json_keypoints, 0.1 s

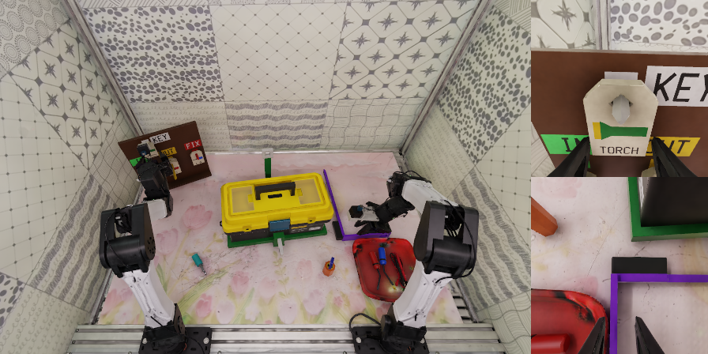R 321 -279 65, -6 54 -84, 100 8 -2, 28. L 546 453 201, 91 40 -5, 40 -92 2, 57. Camera -107 29 895, 62 2 -78, 0 -100 -2
{"right": {"points": [328.2, -343.4, 165.8, 296.8, -280.6, 65.4, 345.0, -276.7, 64.5]}, "left": {"points": [436.7, 404.8, 207.0, 562.0, 417.6, 201.5, 530.9, 488.3, 199.8]}}

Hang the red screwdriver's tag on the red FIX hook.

{"right": {"points": [328.4, -343.4, 165.8, 297.2, -280.6, 65.5, 344.6, -276.7, 64.5]}, "left": {"points": [410.7, 384.2, 205.1, 536.1, 396.5, 199.3, 504.8, 467.9, 197.5]}}
